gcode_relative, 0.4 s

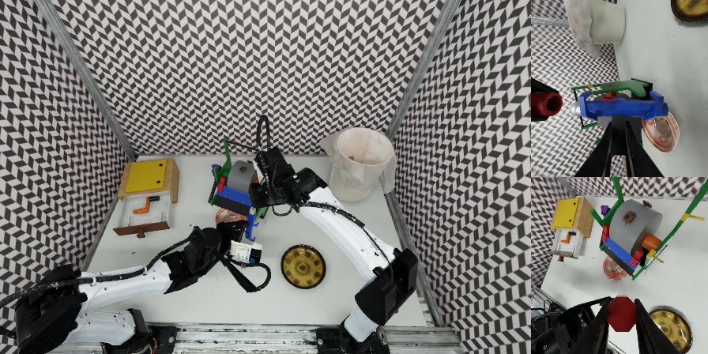R 331 -33 262, 43 41 -80, 35 -90 -27, 30. L 287 18 172, 80 -49 -34, -29 18 -94, 16. Camera -103 -68 887, 63 2 -78, 1 -100 -1

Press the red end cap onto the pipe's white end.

T1 G91 G1 X-3.3 Y2.0 Z-10.9 A0.0 B0.1 C-0.2 S0.0
T2 G91 G1 X0.0 Y0.0 Z0.0 A0.0 B0.0 C0.0 S0.0
